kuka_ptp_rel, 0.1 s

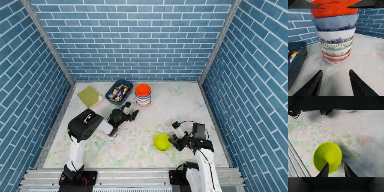R joints -11 43 27 -48 -41 -40, 186 -230 104, 45 57 -69, 66 -73 -17, 39. L joints -32 124 48 65 7 1, 427 3 68, 75 -64 -18, -65 -76 0, 64. Camera -127 -58 883, 64 -1 -77, -1 -100 0

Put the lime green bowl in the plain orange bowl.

R: PTP_REL {A1 2.20, A2 1.82, A3 -1.99, A4 4.91, A5 1.25, A6 2.36}
R: GRIP(39.7)
